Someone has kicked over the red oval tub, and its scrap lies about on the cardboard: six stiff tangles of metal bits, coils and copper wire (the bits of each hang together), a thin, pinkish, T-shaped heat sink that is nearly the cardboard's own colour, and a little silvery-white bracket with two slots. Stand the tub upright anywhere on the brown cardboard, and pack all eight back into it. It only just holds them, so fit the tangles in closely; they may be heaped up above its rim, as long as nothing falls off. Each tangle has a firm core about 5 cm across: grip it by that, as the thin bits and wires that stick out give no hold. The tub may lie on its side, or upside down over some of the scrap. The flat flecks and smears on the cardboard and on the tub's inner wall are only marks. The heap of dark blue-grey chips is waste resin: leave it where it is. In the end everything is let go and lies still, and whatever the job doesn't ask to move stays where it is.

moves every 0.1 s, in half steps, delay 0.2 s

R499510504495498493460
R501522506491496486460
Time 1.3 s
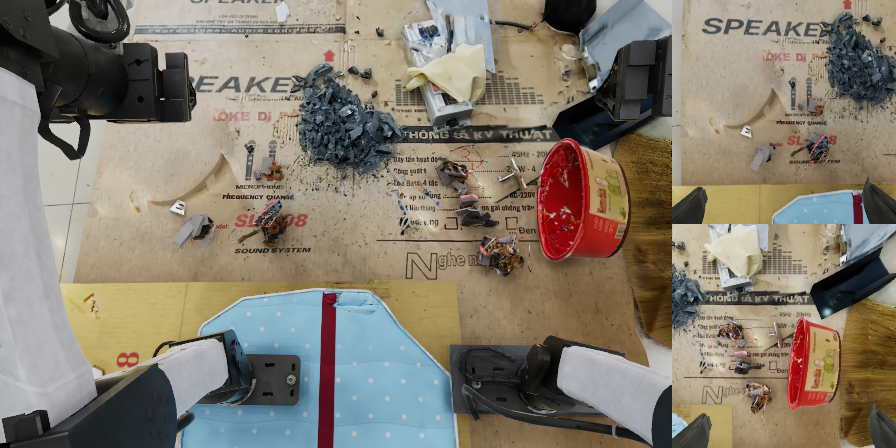C569 R576598320502588548600499498092 L444599324502588547600499499092

R501552516480490465480
R505576525472486447500
R512596531463484429500
R522602531459484418500
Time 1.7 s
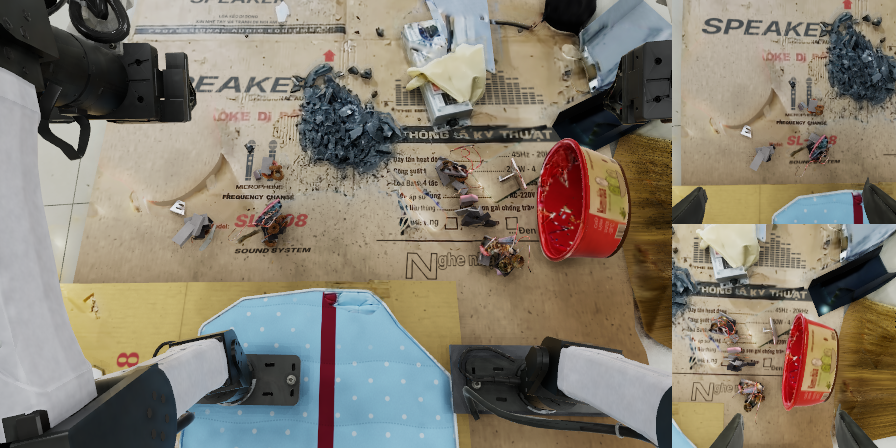C569 R573605323509591541599488506051 L444599324502588547600499499092

R526600532459484410500
R530594533459484408500
R530588535462482407500
R529584538462480407500
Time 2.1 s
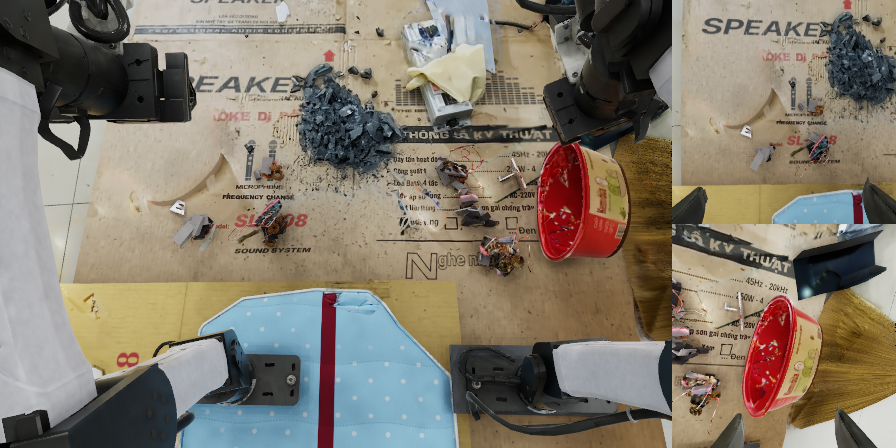C569 R573625328541589521585455525051 L444599324502588547600499499092

R525576538467480410500
R523570539470480414500
R518544532483484433500
R515522527492486449500
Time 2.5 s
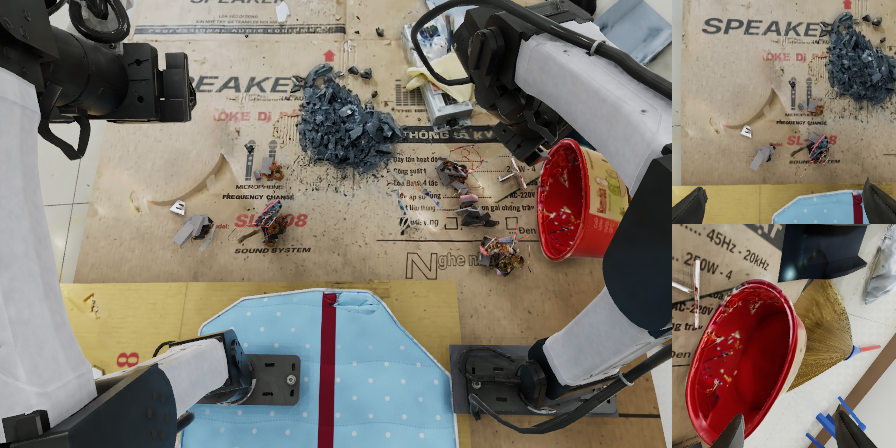C569 R574643333574567507555434550051 L444599324502588547600499499092

R510498520502490468500
R505490515506494481500
R502490511505496487500
R500494510504496491500
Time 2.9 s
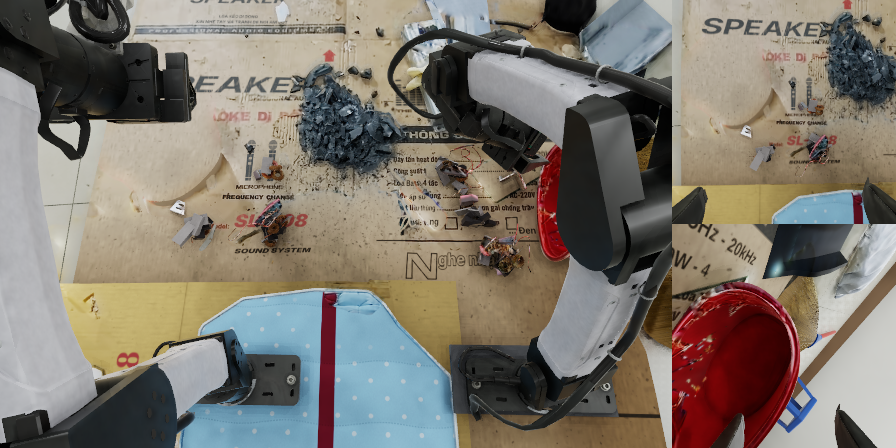C569 R576647335584553508540428556051 L444599324502588547600499499092

R498496508504498493500
R496498507504498493500
R497498505503498495500
R499496506
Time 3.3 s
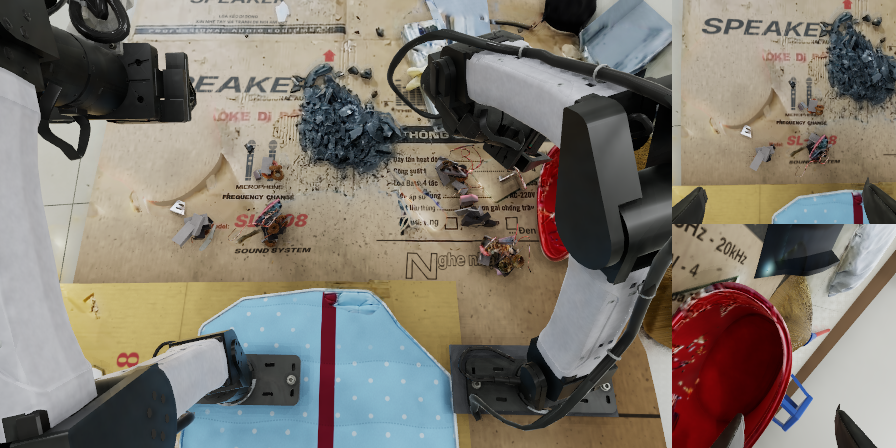C569 R576646336586551509538426556051 L444599324502588547600499499092

R501496504
hold
hold
hold
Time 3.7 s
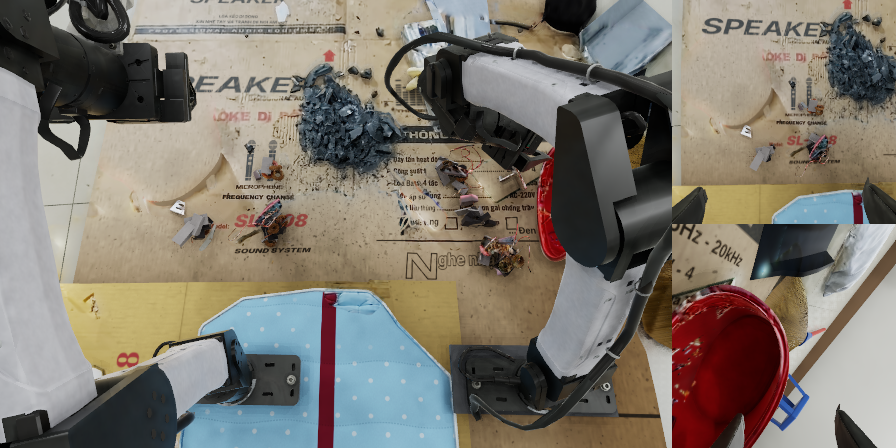C569 R576646336586549510536425556051 L444599324502588547600499499092

hold
R508506502
R518514502504500501500
R537526499504498499500
R557534489500498498500
R562524486495498497500
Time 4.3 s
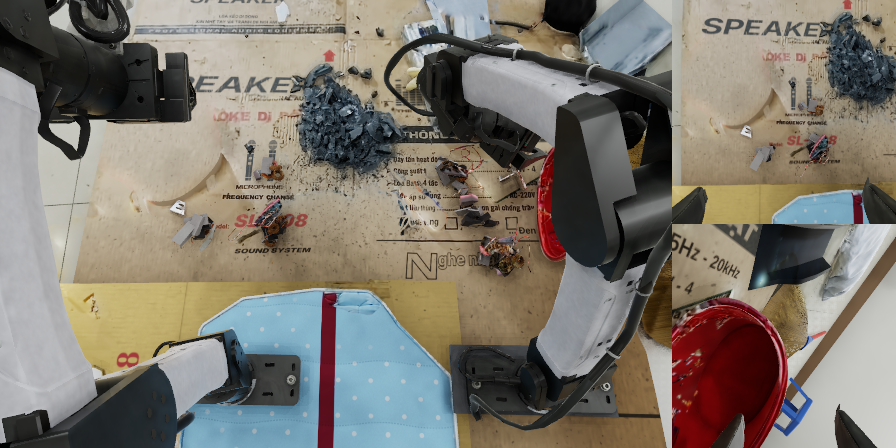C569 R577649339586550514537422551051 L444599324502588547600499499092

R556506487493498496500
R547500491495496497500
R544502493495496497500
R540502492493496496500
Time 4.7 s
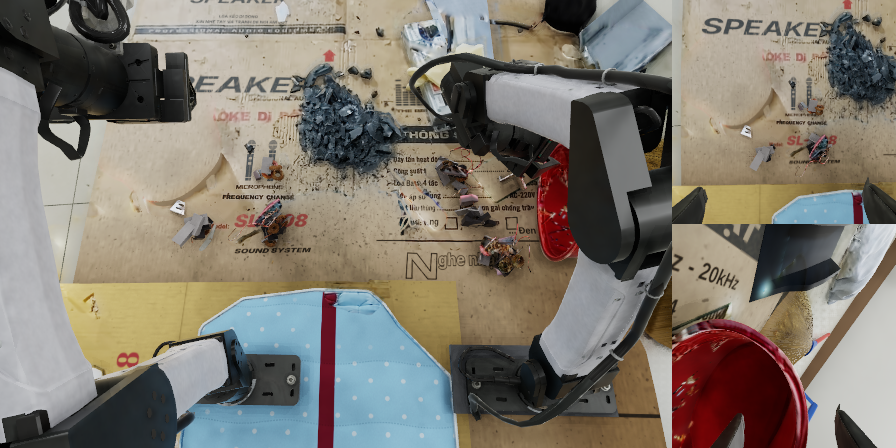C569 R585656339586549514537421550051 L444599324502588547600499499092

R536500491492496498500
R525492489492498498500
R517488487494498499500
R510486490
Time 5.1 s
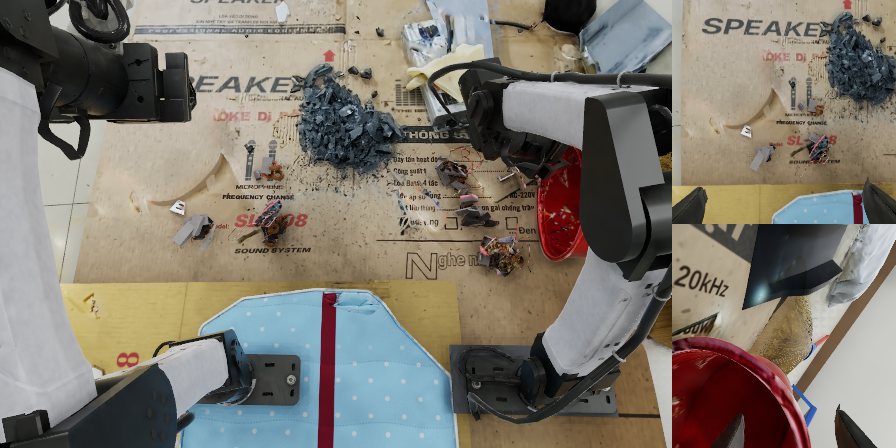C569 R590658339586549513536422551051 L444599324502588547600499499092

R510486490
R510486492
R510484490
R507488493500500500460
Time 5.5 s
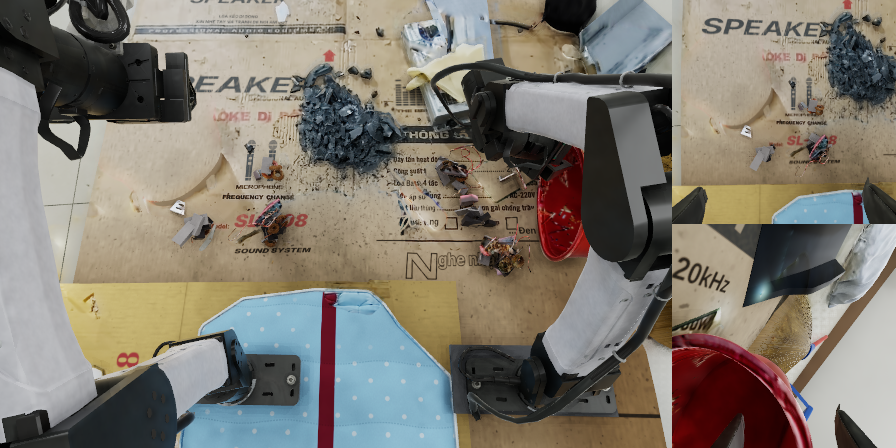C569 R590658339586549513535423553051 L444599324502588547600499499092

R503494496500500500460
R500500498498500500471
R500500498498500500489
hold
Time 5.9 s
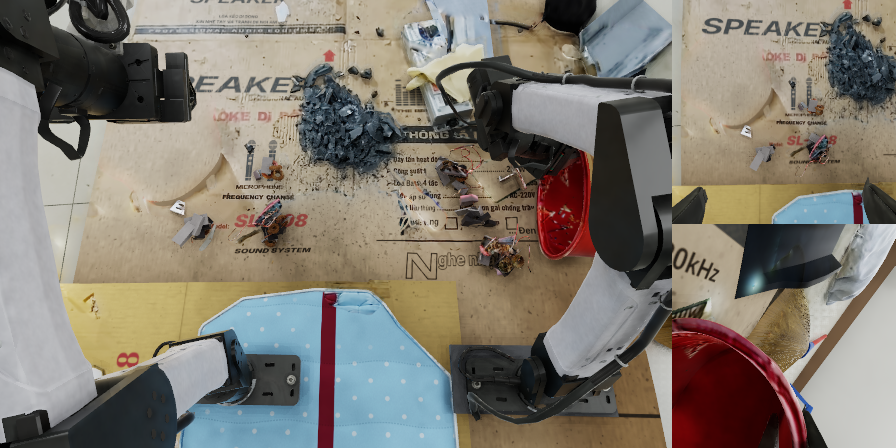C569 R591656338586549514535423553006 L444599324502588547600499499092

hold
hold
R500482498502502502496
R500464498
R496420499512508511496
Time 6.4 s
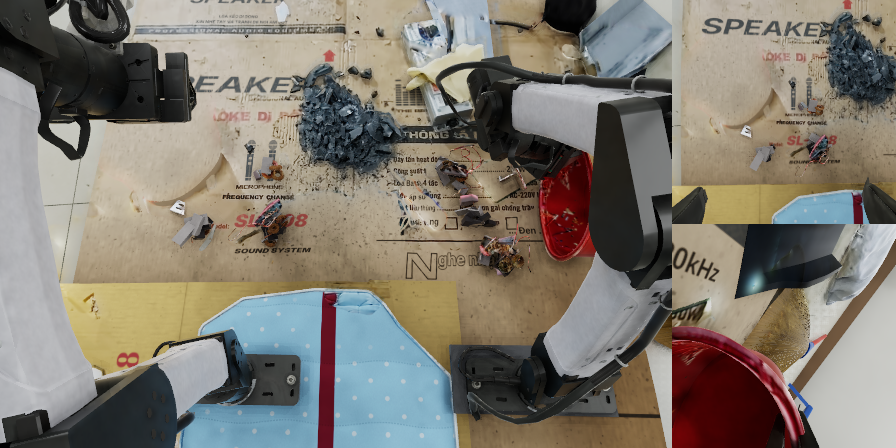C569 R591656337586549513535423554005 L444599324502588547600499499092

R491384506523512519496
R466388505544524537496
R444412497555536552496
R416452481564546570496 L494516501496490497467
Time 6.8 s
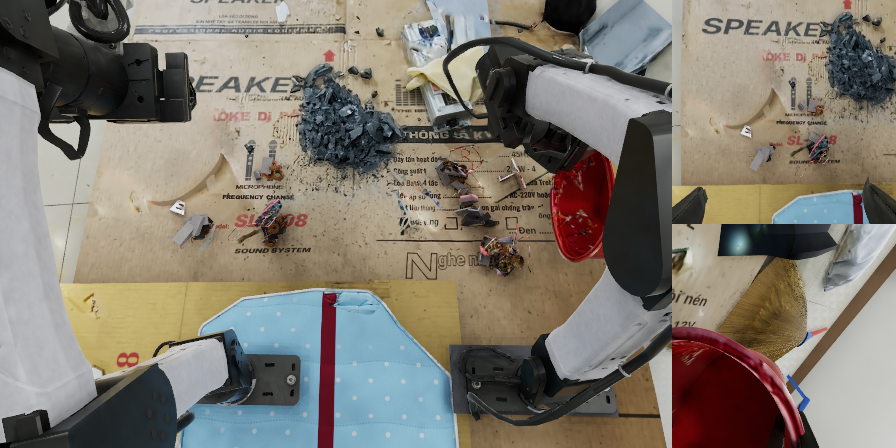C569 R591640334584553510541425551005 L444599324502588547600499499092

R393474474571554582496 L485534501493480495467
R365488469574560590496 L467574504482452488486
R350494466573562594496 L449606502475428485500
R330514462567562593496 L433634501467406479500
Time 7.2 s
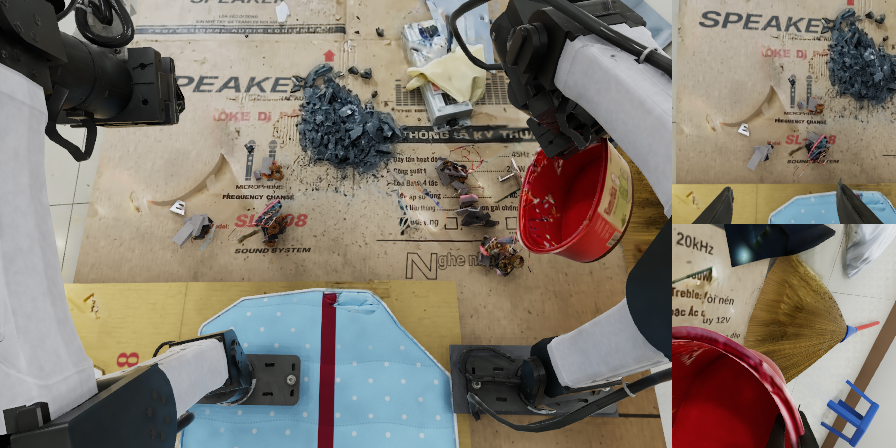C569 R580632328565575512573434517005 L443604324501590544600496505060

R322534452559560591496 L427646500464394478500
R319556447548556585496 L425648499462388478500
R325564447539554579496 L427646500462386478500
R341570450531550569496 L431642498465390481500
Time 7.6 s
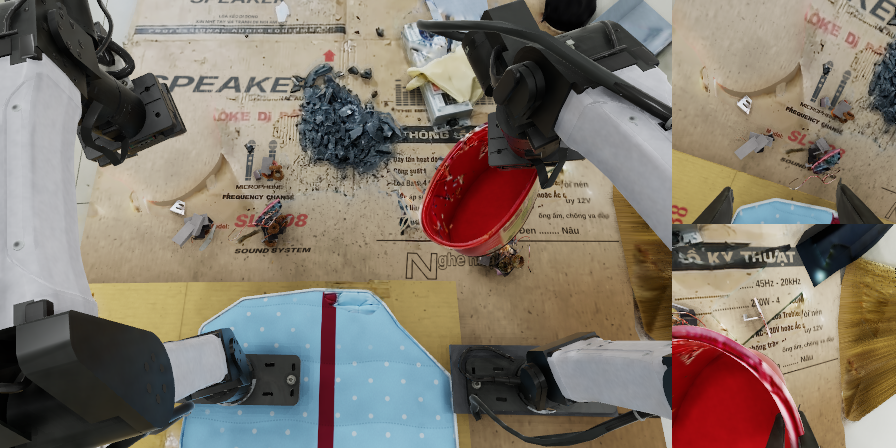C569 R554634321534589531594472479005 L433628325496597523585492551060

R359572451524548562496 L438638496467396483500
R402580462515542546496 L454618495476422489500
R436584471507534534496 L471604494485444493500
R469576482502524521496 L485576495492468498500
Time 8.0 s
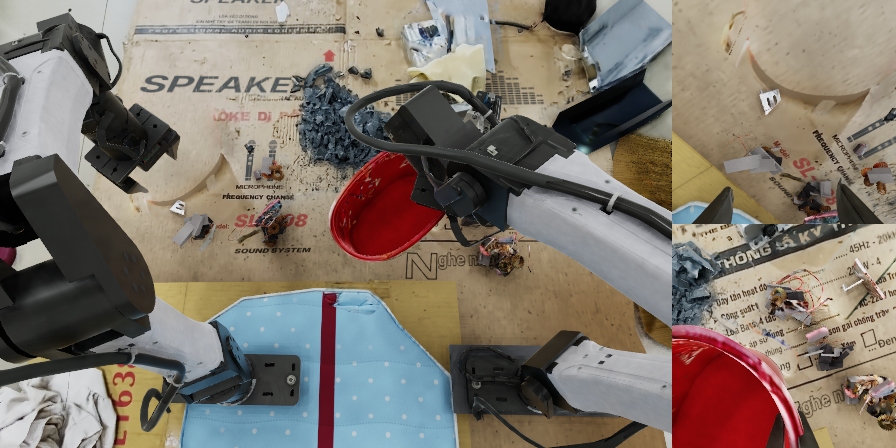C569 R531646315512589544592506462005 L423653326500600502549498587060

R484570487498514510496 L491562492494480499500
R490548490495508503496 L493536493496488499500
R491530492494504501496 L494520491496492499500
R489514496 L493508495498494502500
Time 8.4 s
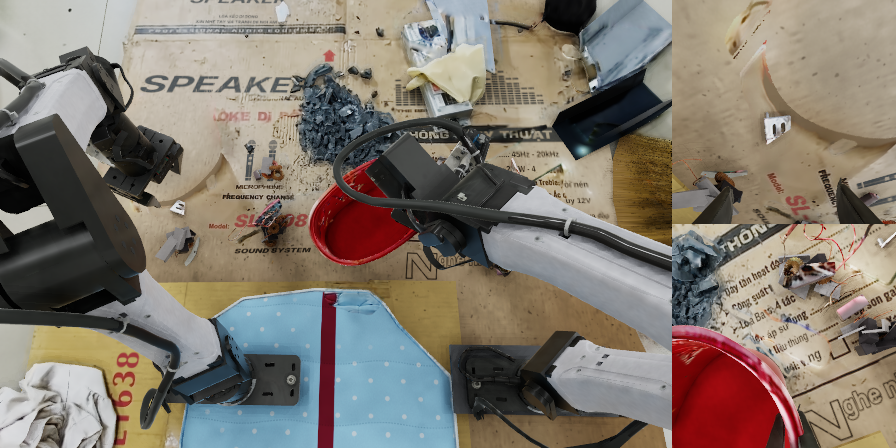C569 R529656313509589545587515453005 L423663326501600500539500592060

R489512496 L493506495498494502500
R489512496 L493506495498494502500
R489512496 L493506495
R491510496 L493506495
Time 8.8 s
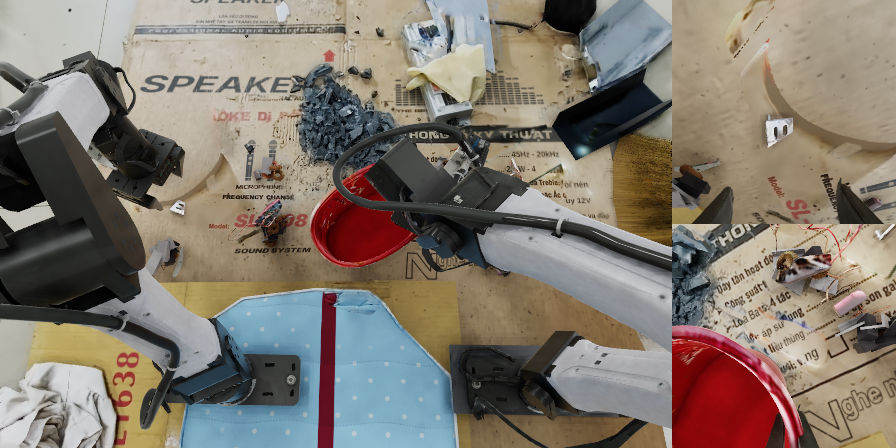C569 R528656313510589545587514453005 L423664326501600500538500592060

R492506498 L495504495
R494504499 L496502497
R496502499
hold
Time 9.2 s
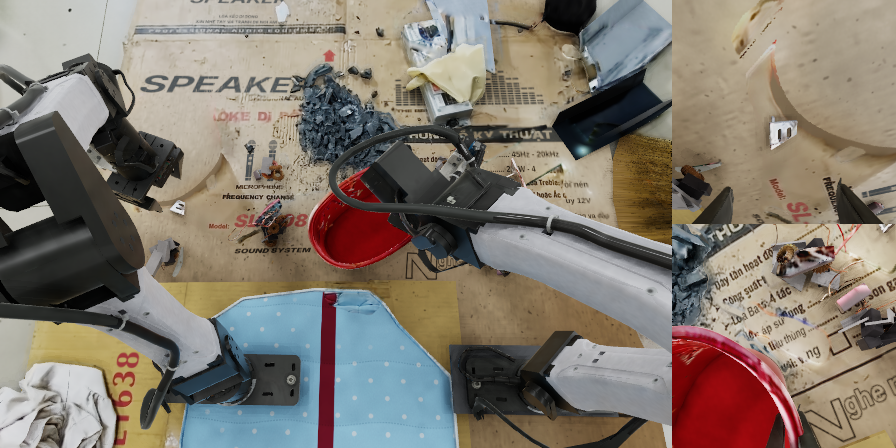C569 R528658313510589544587514452005 L422664325501600499536501593060

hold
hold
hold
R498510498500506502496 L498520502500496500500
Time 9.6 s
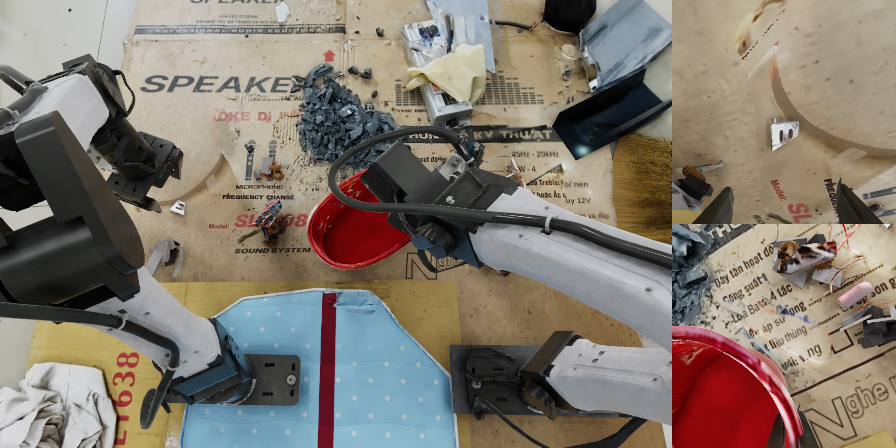C569 R527658313509590543587514452005 L422664325500600499536501593060

R498520498499512504496 L498540502500490500500
R501532494497514505496 L501566496498490498500
R504542491495516503496 L501580494496490497500
R504540491496512501496 L504570493496494497500
R505534493498508502496 L505556493
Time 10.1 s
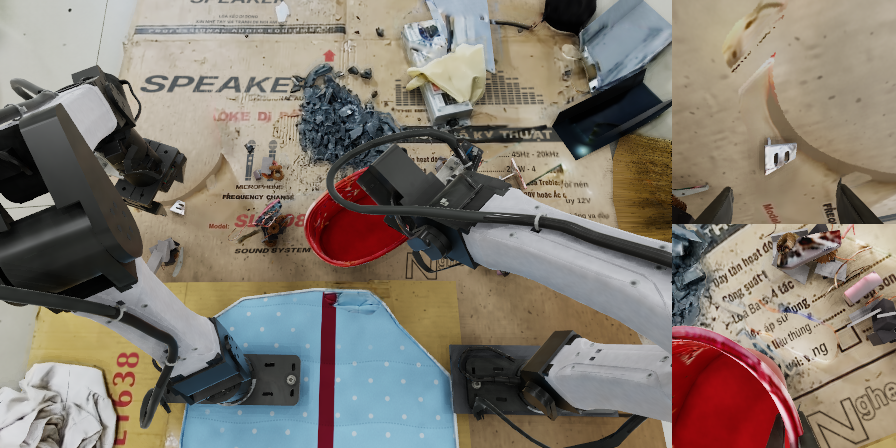C569 R526662313509590543583517447005 L421674326500600500532500595060

R507520493 L505528497
R507512493 L502514498
R507508495498502498531 L502514498
R507508495498502498531 L502514498
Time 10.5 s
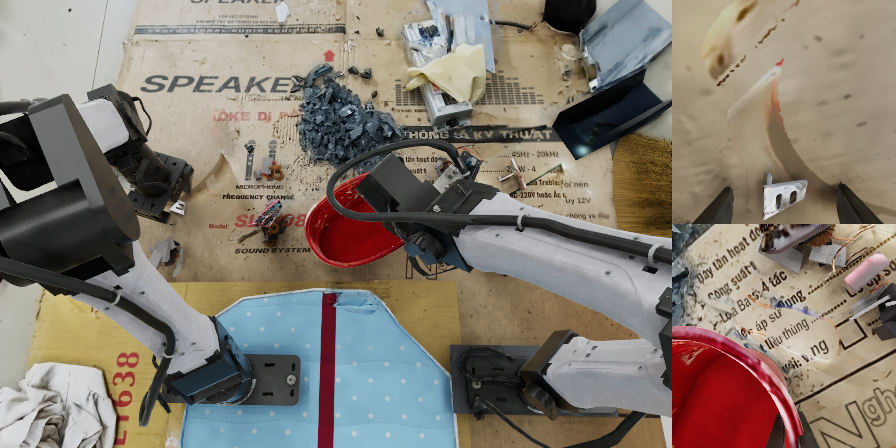C569 R526665313509590542582518445005 L421679326500600499531501595060

R507508493496502497520 L504514499
R507506493 L502514498
R505506495 L503514496
R505504497 L505514497
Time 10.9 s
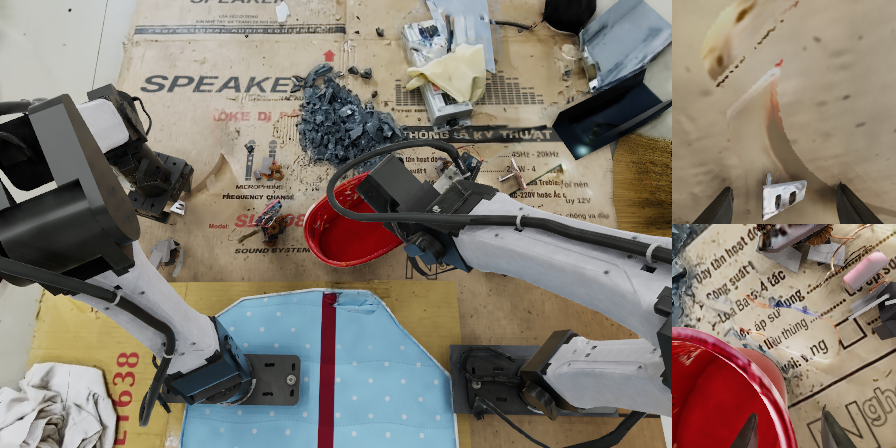C569 R526665312509590542581518444035 L421679326500600499531501595060

R504486493 L505514497498500500460
R500468488 L505514497498500500460
R496436487502498502500 L504514489496500499462
R487402495509496508500 L506514489496500497476
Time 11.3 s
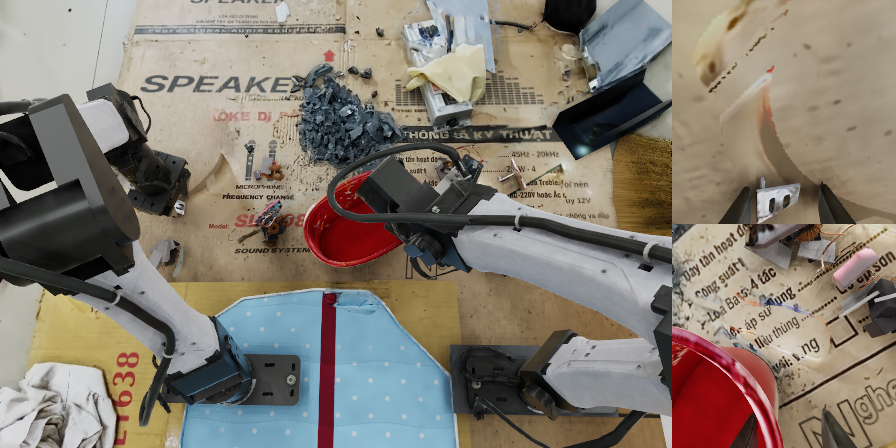C569 R529667309513592538582512444035 L421679327500600501531499595025

R502398523510484510526 L506512489496500497476
R522414543506472509526 L506512489496500497476
R564432560496450499512 L506494489
R586438570491430494500 L506476489
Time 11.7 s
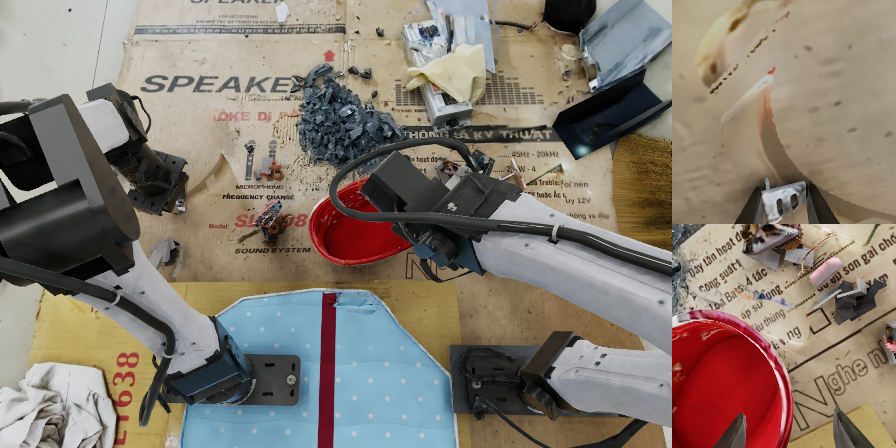C569 R531655309511592538583513446061 L421679327500600501531500595025

R598434579489412492500 L508428491
R598432581489398492500 L504382501
R596434582489392492500 L513360529515508507490
R594442582487388491500 L528362544526516511490
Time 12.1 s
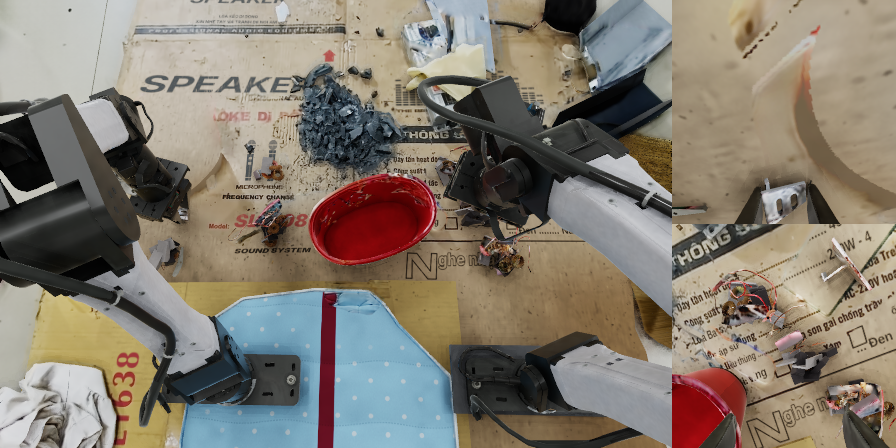C569 R552648320506595531594505467061 L424675319505599489531509595025

R573462572493402495500 L582398529524530511490
R554478564501416496500 L625426519522542511490
R526516542504440499500 L652442504518548512490
R513542529506460499500 L659452491516546511490
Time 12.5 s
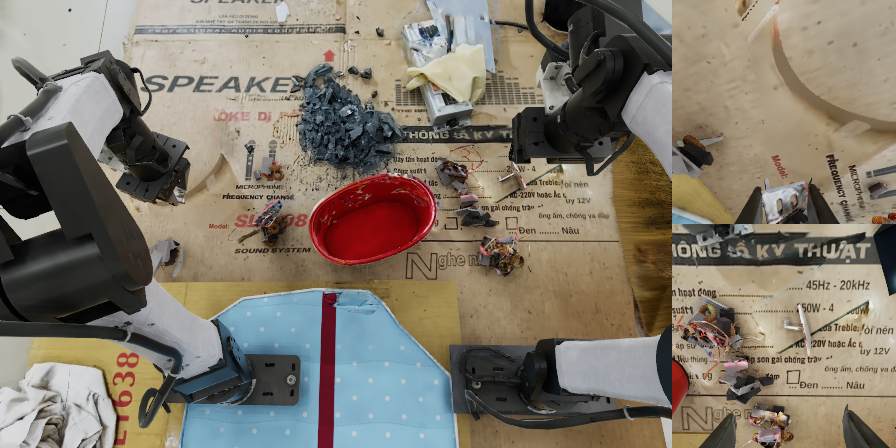C569 R567644331499598521600500508061 L434659324499600499544502590025

R502564519506476501500 L659454489516546511490
R499582504499486504500 L658456487516544509490
R500574500499492504500 L656456486516544509490
R500558500499494504500 L656456486516542509490
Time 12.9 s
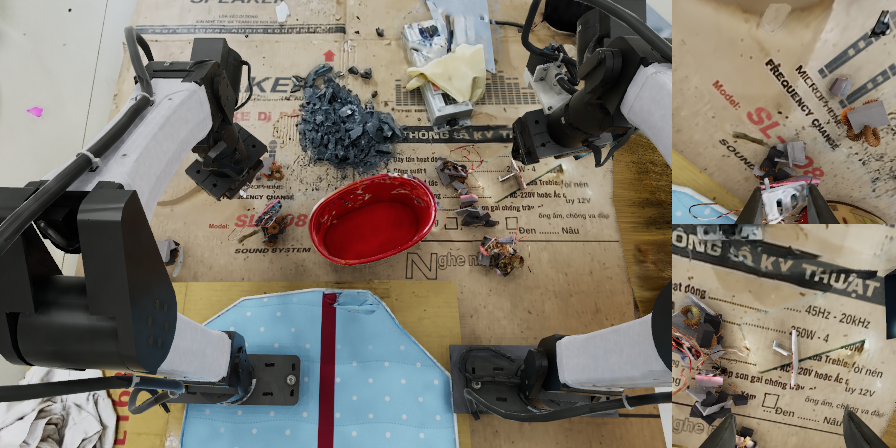C569 R569654335497597523597498523061 L462655323494600506569500572025

R500530500 L658448493519542508490
R500512502 L662444504521542506490
R501500504 L650454504519540506490
R501498506 L636462501517536506490
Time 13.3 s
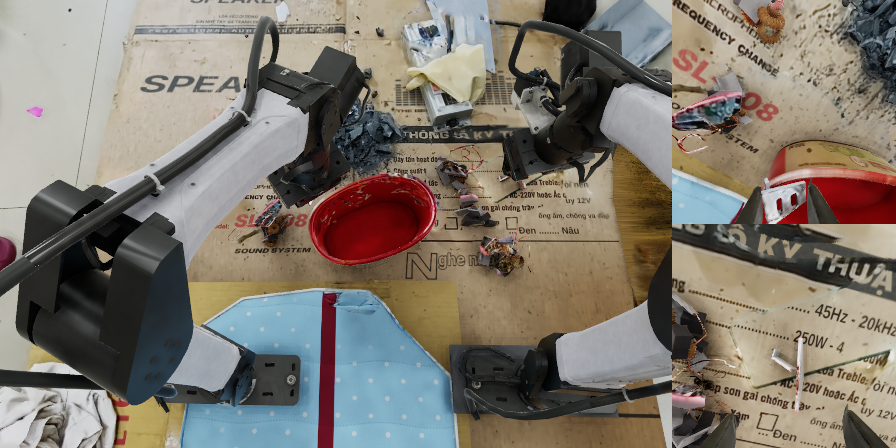C569 R568662334496598521597498524061 L489651319492599513587501550025

R501498506 L599490504513526505490
R501498506 L570516508512518502490
R501498504 L537530509508508500490
L521534506506504499490
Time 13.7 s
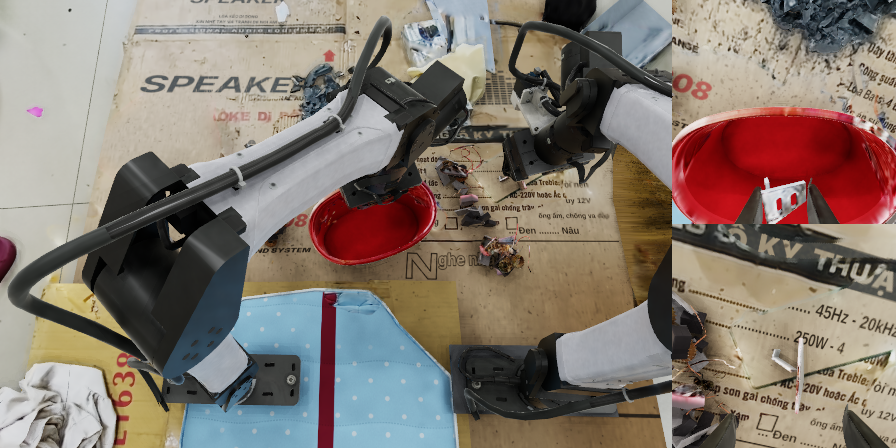C569 R568662334496597522597499524061 L506652318490598518594503534025

L509522498
L505508495
L509494496
L511490498504504499490
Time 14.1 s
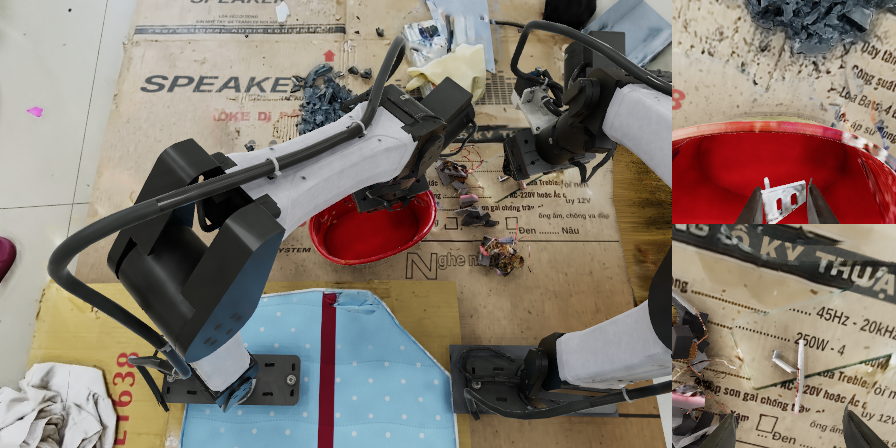C569 R568662334494597522597500525061 L508658319490598519594503534025

L511490498504504499490
L511490496504504499490
L509492498
L504492499
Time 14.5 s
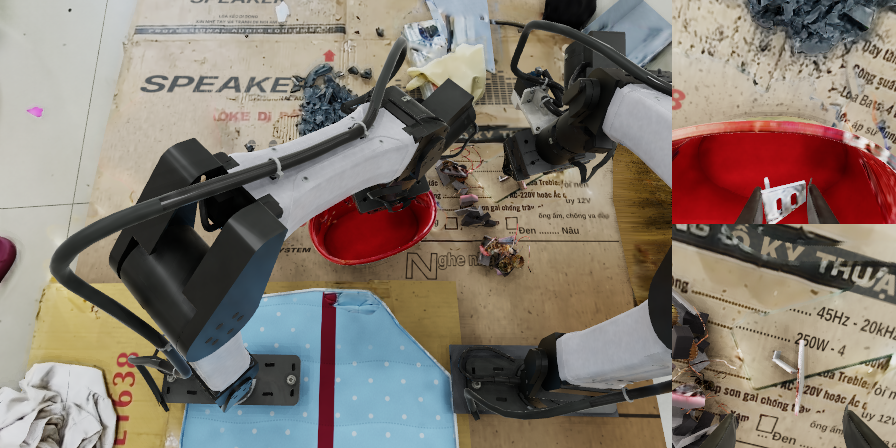C569 R568662334494597522597500525061 L508657319490597520594503533025

L502492500
L502492500
L502492500
L502492500
L500492500
L500494500
L500496500
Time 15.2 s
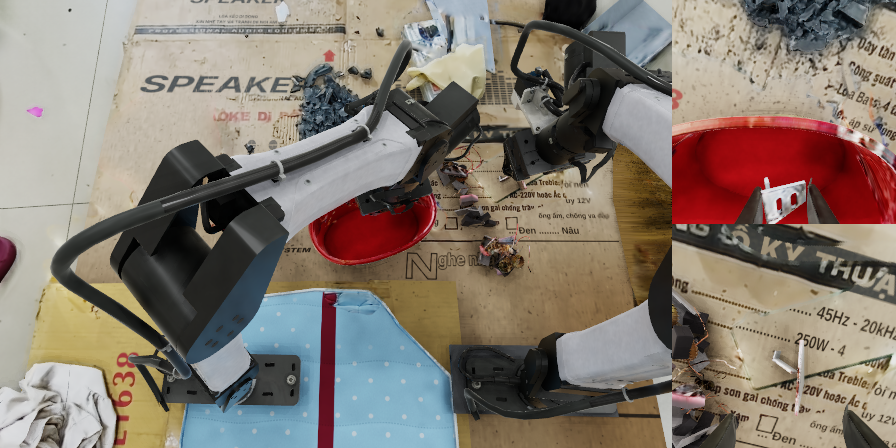C569 R568662334494597522597500525061 L509657319490597521594502533025

hold
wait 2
L504514501500508500490
L510526500500516500490
R502516502 L511542498498520502490
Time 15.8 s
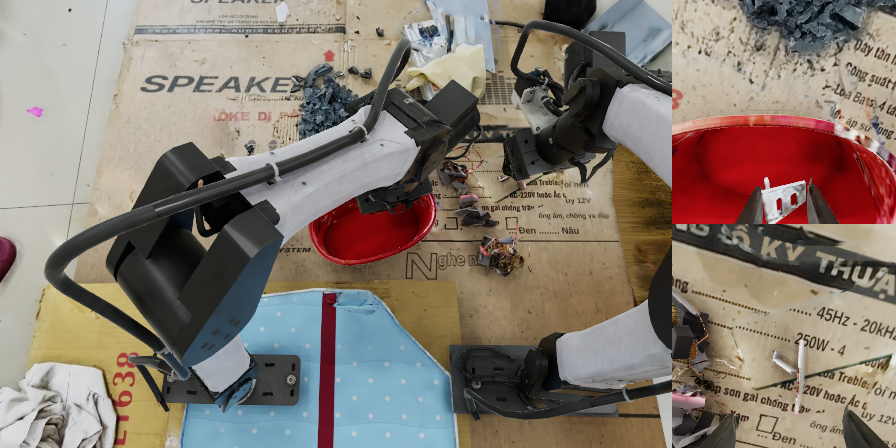C569 R568662334494597522597500525061 L509657319492597522595501533025

R502534502 L509554496495522503490
R501566494 L503564495495518505490
R500594480492502500500 L496574491493514507490
R498590471489502502500 L492576490490510508490
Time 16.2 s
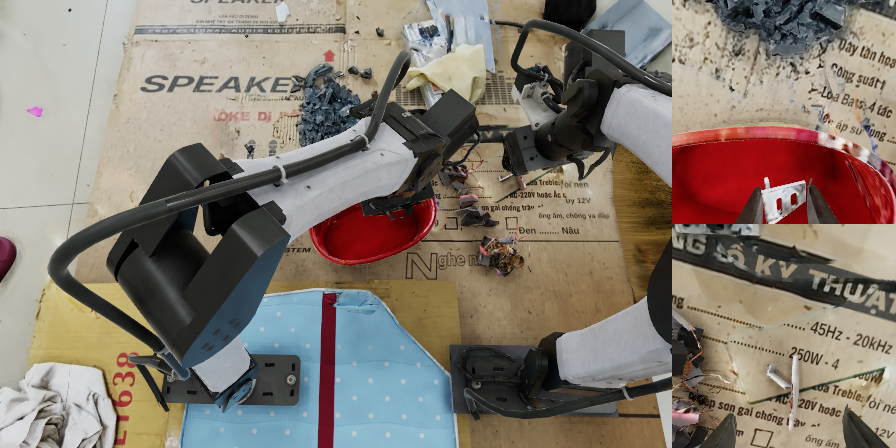C569 R569665338495596527597498525061 L511662320496596527596497526025

R498572469487500502500 L489574494490508508490
R499540475492500500500 L489566496491506506490
R498524479494500501500 L487560495491506506490
R498514479 L489544494491504506490
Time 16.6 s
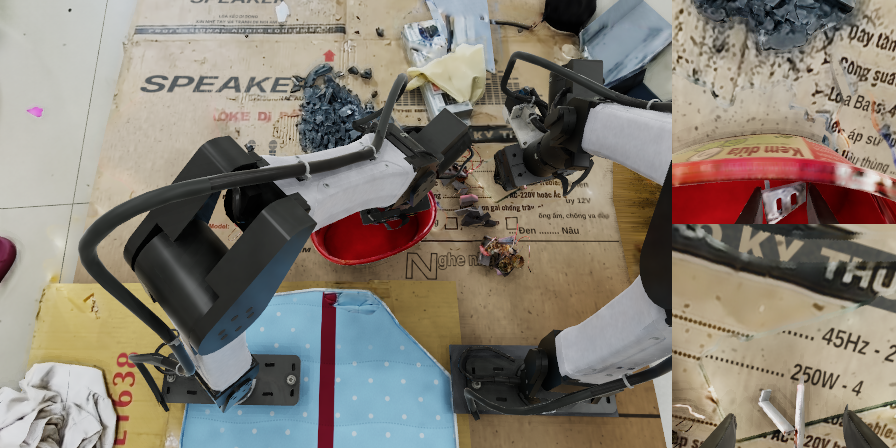C569 R569676337495597525597499525061 L511671320496596526597498524025

R498514481 L489532494491504506490
R498514481 L491524496491504504490
R498514481 L493524496491504504490
R497510483496500499460 L493524496491504504514
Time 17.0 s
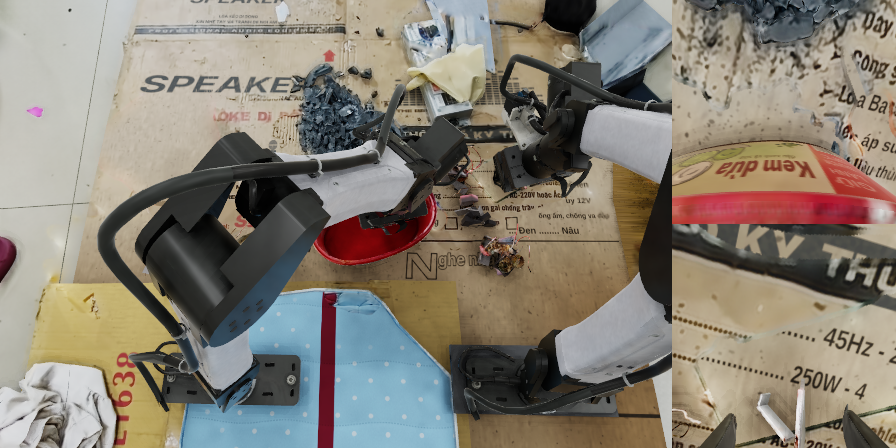C569 R569676336495597525597499525061 L511673320495596526597499523025

R498506489498500500460 L493524496491504504513
R499502496498500500461 L492518498493502503511
R500500498500500500473 L496508499
R500500498500500500473
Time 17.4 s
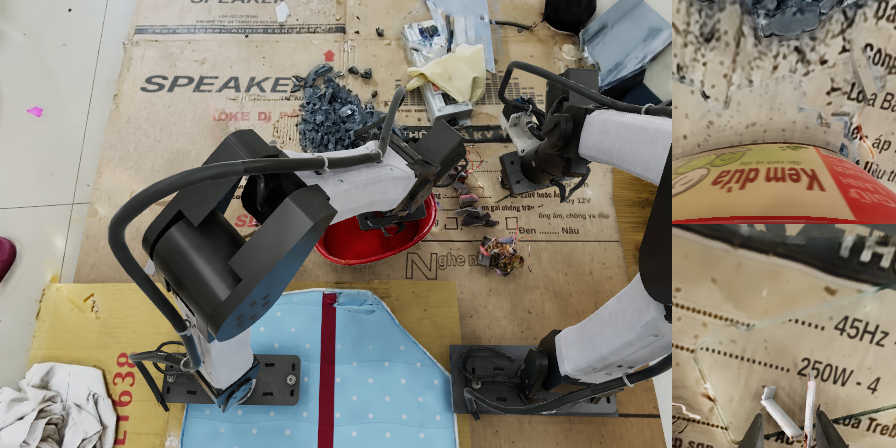C569 R569678335494597523597500525029 L510676319494597523598501521037

R500500498500500500473
L500484500
L500464500
R500484498 L503412505
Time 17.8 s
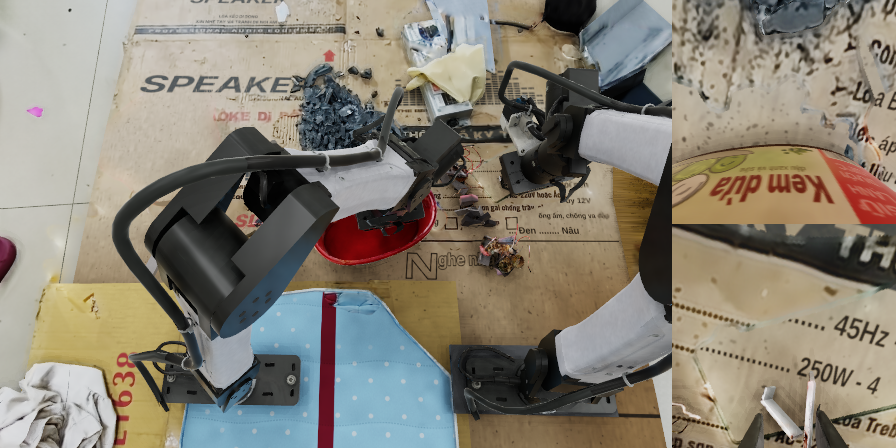C569 R569678335494597523597500525029 L510676319494597522598501521037

R500466498 L513360515507500493500
R500422502 L521332529513506486538
R500380512 L516334532515510485538
R483360533517504497490 L483382533508536489517
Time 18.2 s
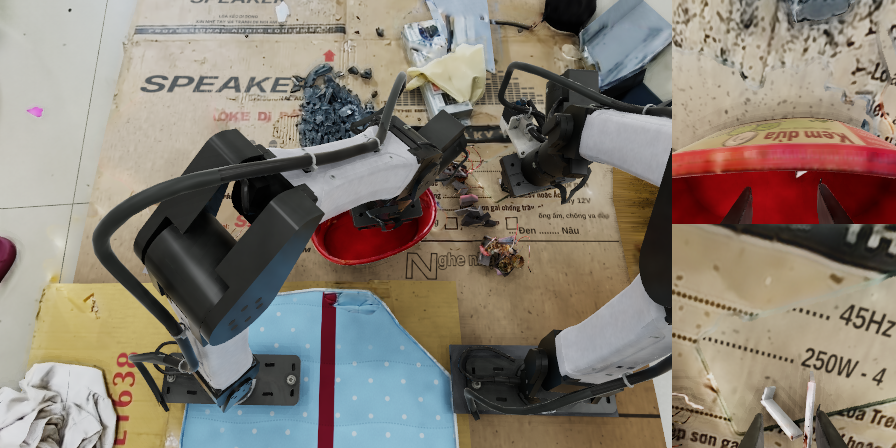C569 R568677329493599515597503525029 L508662317489598517598507520058

R464364540523508496490 L458424536504558493500
R422398515517516497490 L427454540496588499500
R387422494513522498490 L409470535493612503500
R366432485513530498490 L398484529491630506500
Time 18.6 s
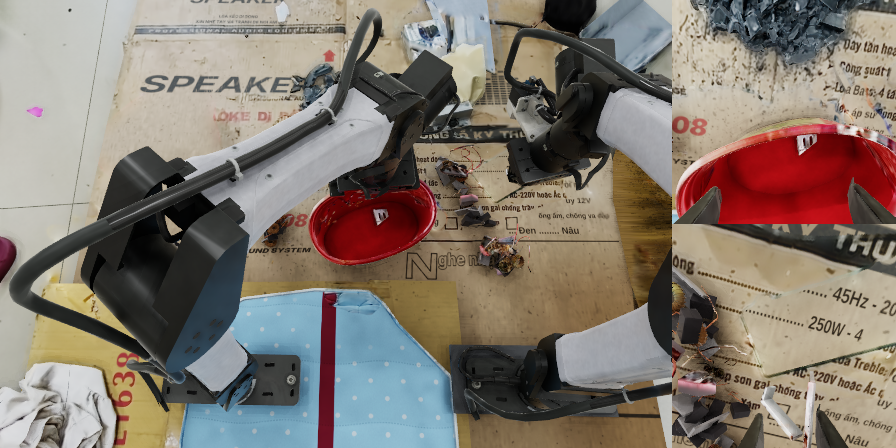C569 R563660330494598518597501524029 L501649324497598520600503501074

R361434480513538498490 L399488525489640506500
R361436480514544501490 L403488525489644504500
R360434484516548501490 L406486530491648502500
R360432484516550503490 L416486540494642499500
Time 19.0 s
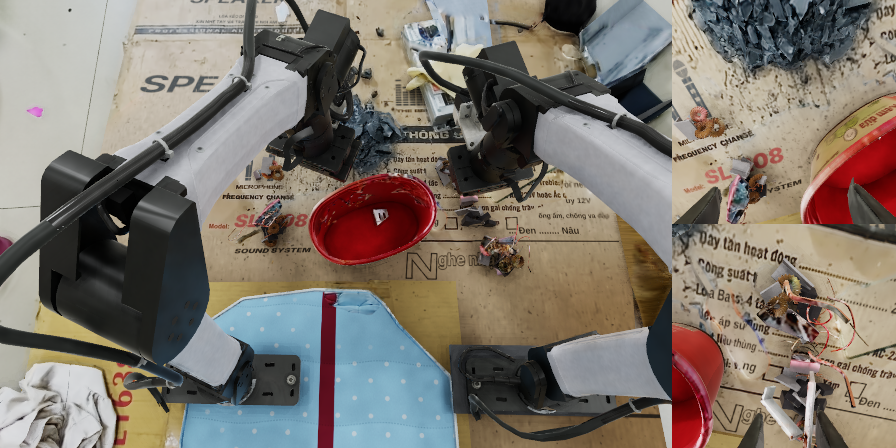C569 R538655322498599516598499518028 L480650330502599510585504447074

R358436484516550503490 L423490546496636497500
R372454487514546503490 L449514539498608498500
R386464489512544502490 L473538535503582496500
R420494500512536502490 L495546525503552496500
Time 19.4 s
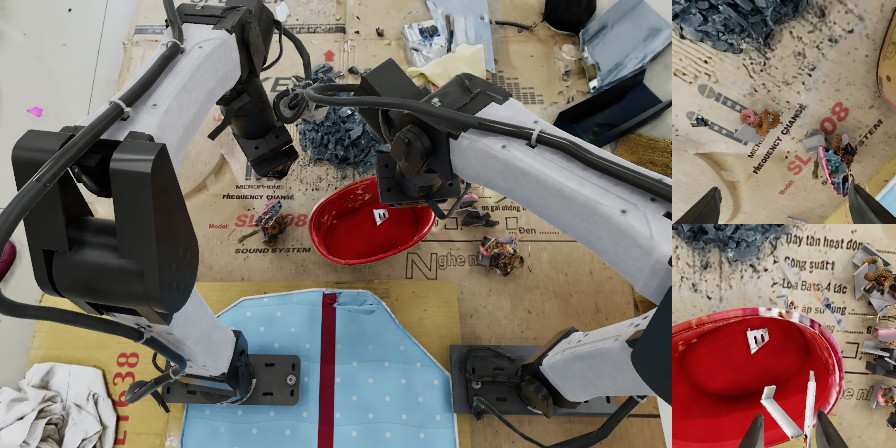C569 R514648315502598519600498503028 L464651336505600500539498408074

R445520509511528504490 L503546517503530496500
R471532514510520502490 L506530501499516496500
R487538512508512500490 L507514495499508496500
R497526505505506497490 L507502497
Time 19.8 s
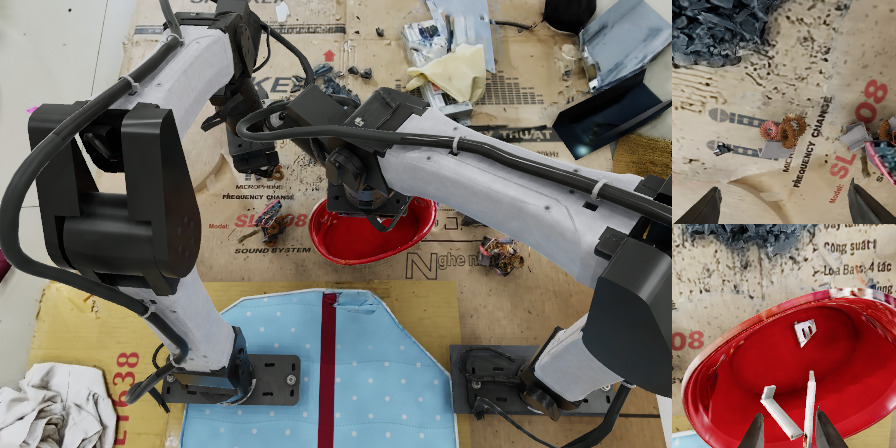C569 R504651315503598521599500489028 L463659340505600500519499402074

R500510502505502497490 L507500497
R495496505506502499490 L507500497
R495494505506502499490 L507498497
R495492505506502499490 L506498499
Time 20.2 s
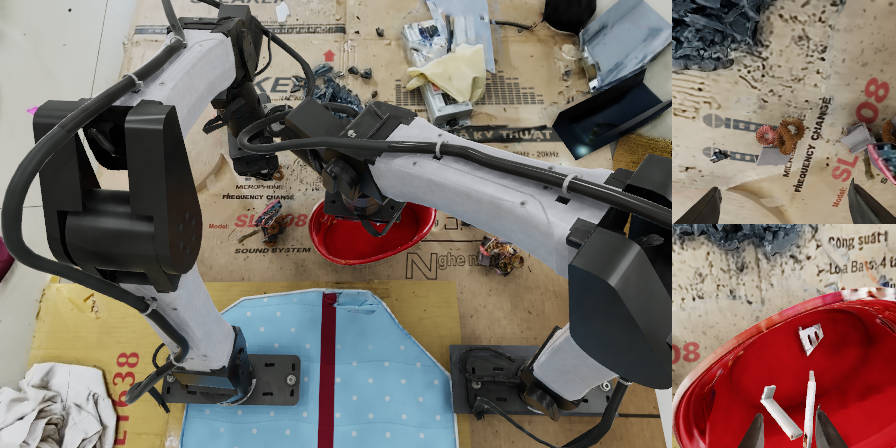C569 R504655315504598521599499487028 L463660340505600500517499401074

R495492505506500499490 L504496499
R495492505 L502496500
R497494505 L500496500
R497494505 L500496502
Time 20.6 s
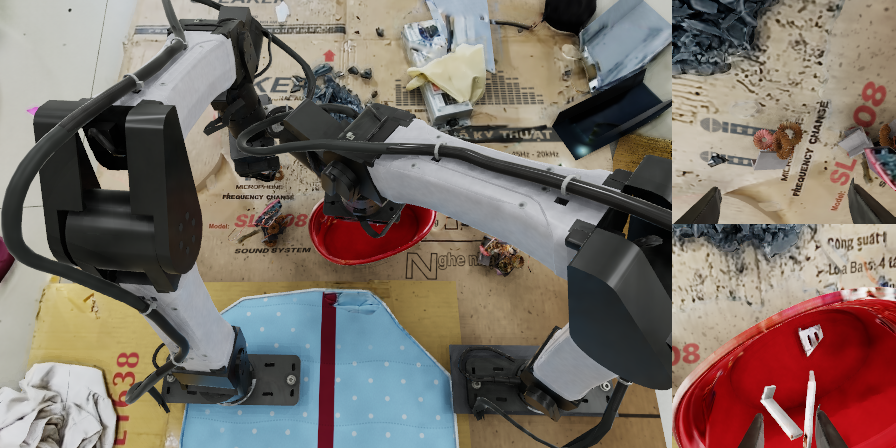C569 R504655315505597522599498487028 L463660339507600500517498401074

R497494504 L500494502
R496494501 L500496502
R496494501 L500496502
R496494501 L500496500
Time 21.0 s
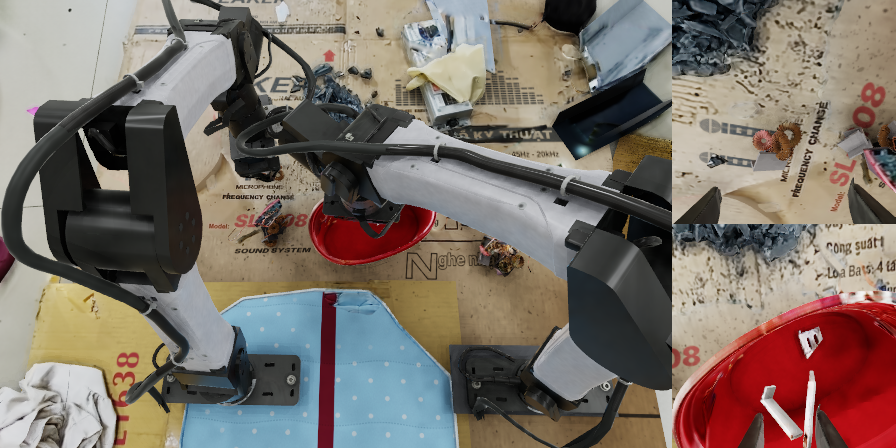C569 R504655315505597523599498487028 L463660339507600500517499401074

R497496504 L500496502
R497496504 L500496500
R497496504 L500496500
R497496504 L500496500
R498496502
R498496502
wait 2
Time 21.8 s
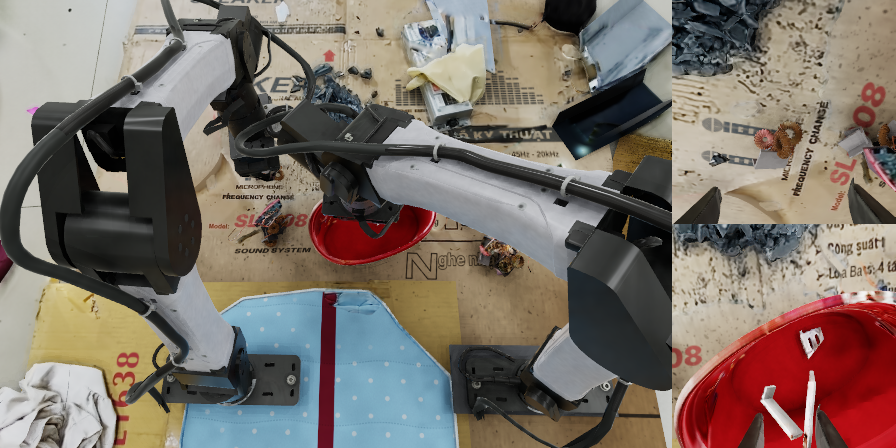C569 R504655315505597523599499487028 L463659339507600500517499401074

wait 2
R500512500
R498526502500504500490
R500548498
R508570491495504495490
R517586485492504490490 L496516499
R522588482490502488490 L494534499
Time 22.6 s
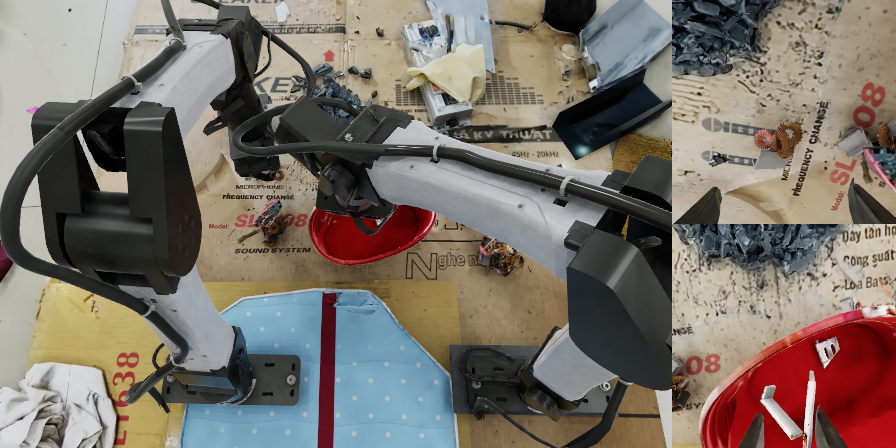C569 R500656318500596528599504486028 L463659339507600500517499401074

R519582485492502490490 L495560497
R519578487492502490490 L495580495
R519574485492502490490 L496580491492500500500
R521568486490502490490 L495576485487500502500
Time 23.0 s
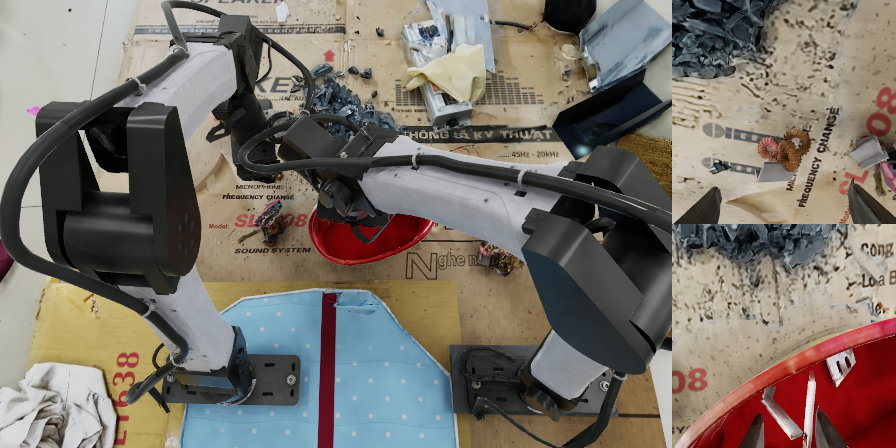C569 R500666318500596527599504485028 L463665341507600506517504402074

R524552484492502490490 L496552487489500502500
R524540484492502490490 L496532491491500502500
R524532484492502490490 L497524493492500500500
R524530484494502491490 L497522495492500500500
